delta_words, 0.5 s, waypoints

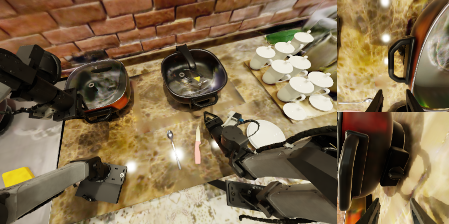R 152 509 221, -25 35 90, 38 89 -24, 45. L -338 372 188, -3 100 9, -25 -10 96, 33. Camera 567, -5 90 44, 100 6 0

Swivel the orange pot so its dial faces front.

R left 1 up 1 tipnear 1 close 1 L right 2 up 1 near 3 tipnear 1 open 1
